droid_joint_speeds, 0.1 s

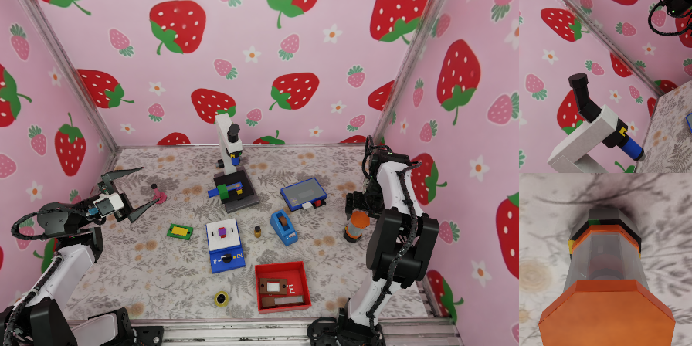R joints -16 101 87 -80 0 -1, 294 -391 133, -7 2 -100, -27 -96 0, 86. L joints 14 66 35 63 77 15, 277 209 342, 42 -90 13, -59 -37 -72, 84. Camera -141 -67 884, 64 -1 -77, -2 -100 -1

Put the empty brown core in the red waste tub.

[0.14, 0.03, 0.65, -0.50, -0.02, 0.01, 0.09, 0.00, 0.00, 0.00, 0.00, 0.00, 0.00, 0.11]
